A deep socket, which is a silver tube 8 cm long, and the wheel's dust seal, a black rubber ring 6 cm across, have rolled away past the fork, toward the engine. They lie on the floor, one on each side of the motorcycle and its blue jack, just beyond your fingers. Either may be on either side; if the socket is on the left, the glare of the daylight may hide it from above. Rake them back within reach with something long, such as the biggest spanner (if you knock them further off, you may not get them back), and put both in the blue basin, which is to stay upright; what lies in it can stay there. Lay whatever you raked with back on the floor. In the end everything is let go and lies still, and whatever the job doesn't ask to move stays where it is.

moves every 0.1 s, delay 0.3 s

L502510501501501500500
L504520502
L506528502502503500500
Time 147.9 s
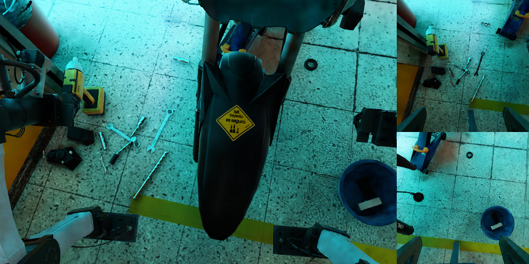C573 R594645301506587549599500489092 L417646317506587549599500489092

L508528501504504500500
L509528500504504500495
L511528500504504499495
L511529501504504499500
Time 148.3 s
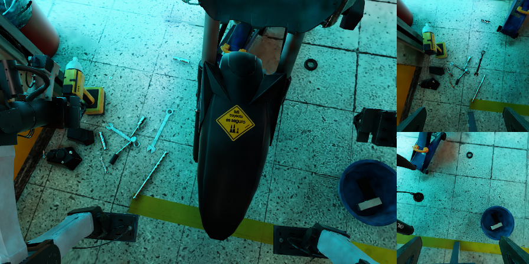C573 R594645301506587549599500489092 L418655318506587548599500488092

L511530502504504499500
L511529502503505499500
L511529501503505499500
L511529502504505498494
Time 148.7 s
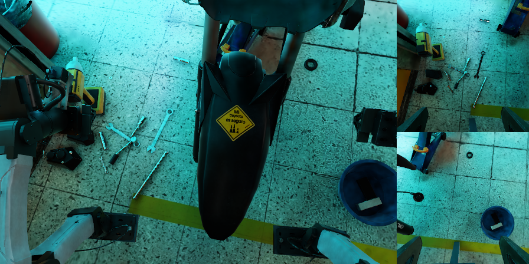C573 R594645301506587549599500489092 L420666319508586551599500484088

L512529502504505498494
L512529501504505498495
L513529501503506498500
L513529501503506498500
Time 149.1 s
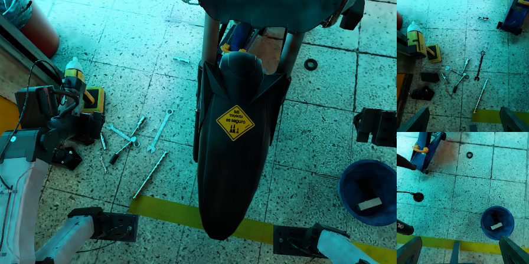C573 R594645301506587549599500489092 L422678320509585553598501482084

L513529502504506498500
L513530502504506498500
L513530501503506497500
L514531502502506497495
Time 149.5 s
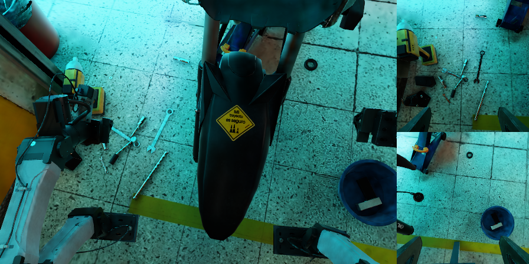C573 R594645301506587549599500489092 L424689321511583555598501478081

L514533502502506497495
L514535501501506498495
L513535500501506498500
L513535500501506498500
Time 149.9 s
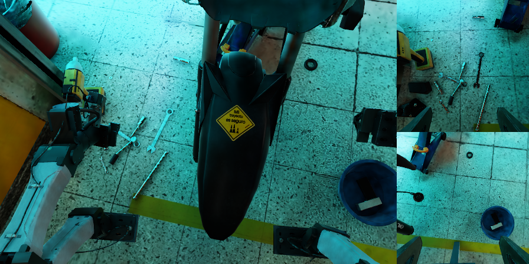C573 R594645301506587549599500489092 L426698322513581558597502475078

L513535500500506497500
L514536499500506497500
L514535499500506497500
L514535498500506498494
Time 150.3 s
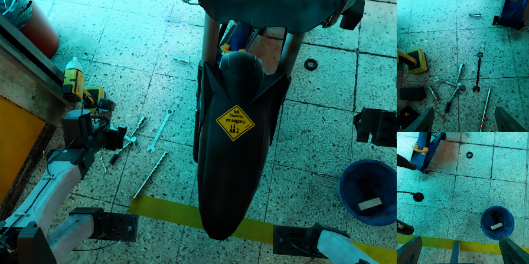C573 R594645301506587549599500489092 L429711323516579560596502471074

L513535499500506498494
L513536499500506498500
L513536498500506497500
L513536497500506497500
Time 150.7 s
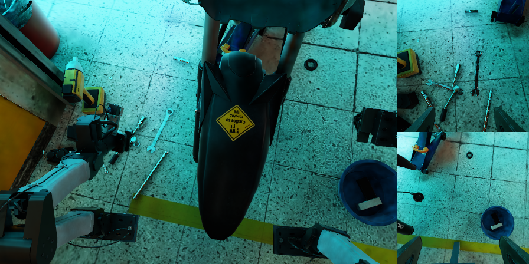C573 R594645301506587549599500489092 L431723325519577561595502468070

L513536496500507498500
L514536496499507498494
L514536496499507498494
L514535498500506497500
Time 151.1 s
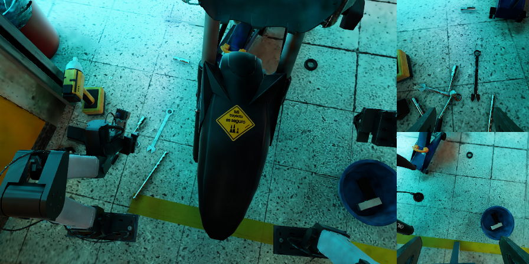C573 R594645301506587549599500489092 L433733326522575562594502465068

L513535499501506497500
L514534502501506497500
L514533505502507497500
L514531507503507497495
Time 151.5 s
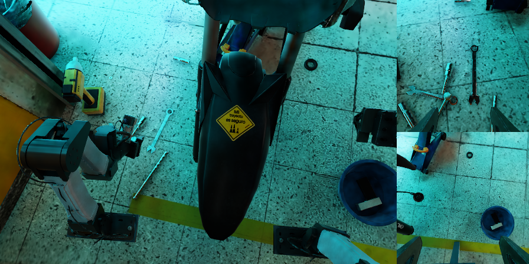C573 R594645301506587549599500489092 L436747325525574562592501461063

L514532506502507498495
L515532505502507498495
L515531506503506497500
L512520504503505497500
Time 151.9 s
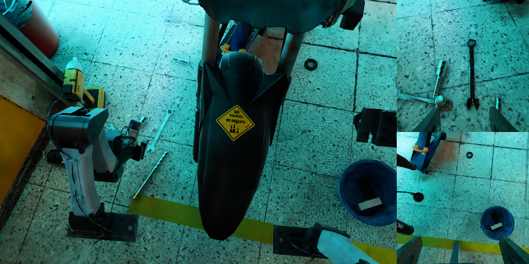C573 R594645301506587549599500489092 L438759326528573562591501458060

L511518502502505497500
L511516504503505497500
L511518504502505498500
L510514502502505498500
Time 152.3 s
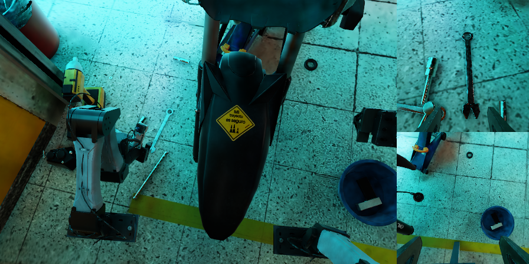C573 R594645301506587549599500489092 L440769327531572562589501455056

L510510503502504498500
L509508503502504498500
L509508502502504498500
L508508502502504498500
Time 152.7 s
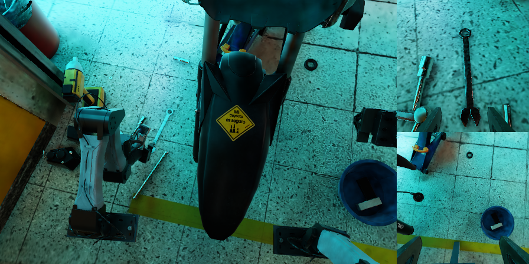C573 R594645301506587549599500489092 L442774327532572562588500453056

L508508502502504498500
L509508502502504498500
L509505502502504498500
L508503501502504498500
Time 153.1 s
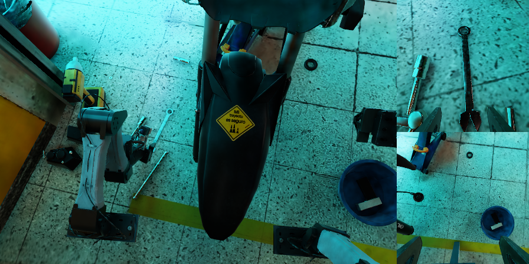C573 R594645301506587549599500489092 L442777328533571562588501453056

L507500502502503498500
L507500501502503498500
L506500501502503498500
L506500501501503498500
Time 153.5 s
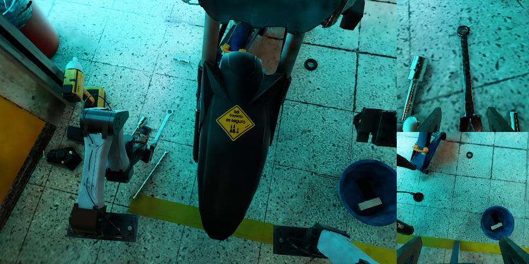C573 R594645301506587549599500489092 L443779329534571562588501452056

L507500501501503498500
L506499501501503498500
L506500501501503498500
L506500501501503498500
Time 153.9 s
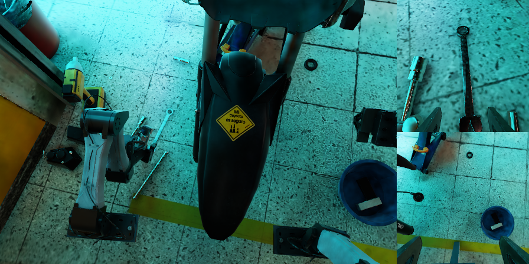C573 R594645301506587549599500489092 L443779329534570563588501452056

L506500501501503498500
L506500501501503498500
L506500501502503498500
L505500500
L503500500
L503499501
L502499501
L502499501
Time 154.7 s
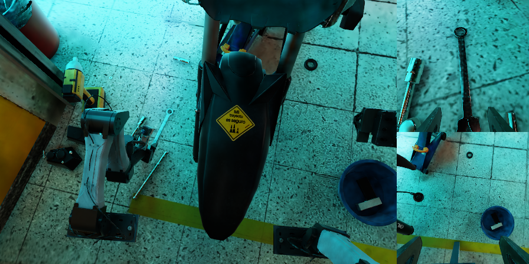C573 R594645301506587549599500489092 L444779329536569563587500450056

L502499501
L502499501
L502499501
L502499501
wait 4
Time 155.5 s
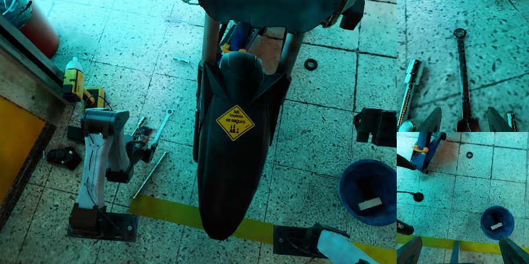C573 R594645301506587549599500489092 L444779329536569563586500450056

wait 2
L501508500
L502514501500499500500
L502514498
L501512500499498500500
L499510502499497500500
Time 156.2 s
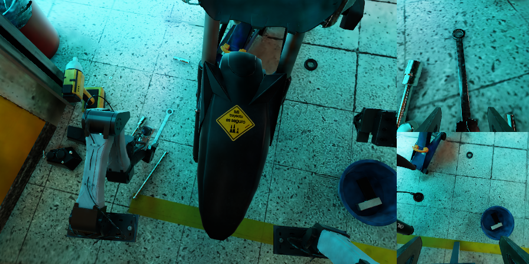C573 R594645301506587549599500489092 L445780329537568563586500449056

L498511501499496500500
L497510501499496501500
L497508501499496501500
L496507502500495501500
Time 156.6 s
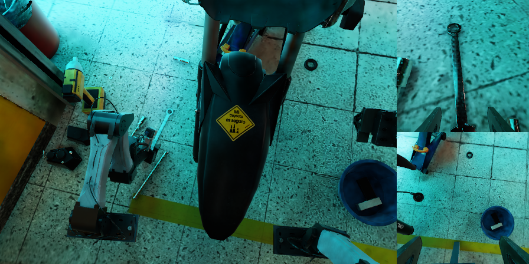C573 R594645301506587549599500489092 L446784329538568562585500448056

L496508502500495501500
L496510501499495501500
L495507501499495501500
L495503502499495501500
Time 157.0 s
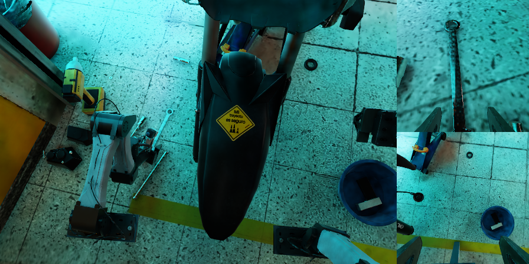C573 R594645301506587549599500489092 L447787329538568563585500448056

L495501502499496501500
L495501502500496501500
L495501502500496501500
L495501502500496501500
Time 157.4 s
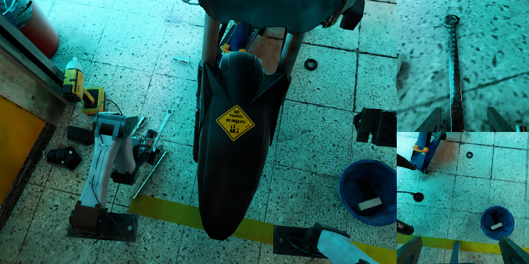C573 R594645301506587549599500489092 L447789329538568563586499449056

L495501502499496501500
L495501502499496501500
L495501502499496501500
L495500502499496501500
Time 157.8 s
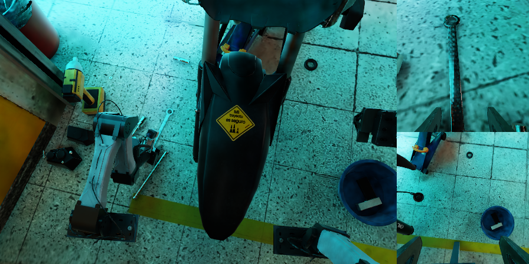C573 R594645301506587549599500489092 L447789329538568563586500449056

L495500502499496501500
L496500502500497501500
L496500501
L497500501
L497500501
L497500501
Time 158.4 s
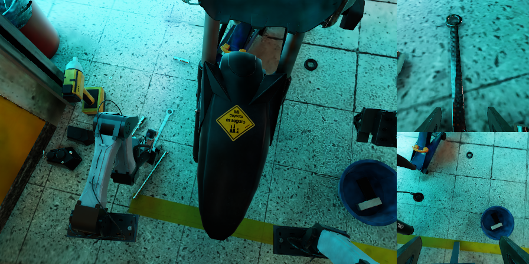C573 R594645301506587549599500489092 L447789329537568563587500450056

L497500501
L497500501
L497500501
L498500501
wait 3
L499503500
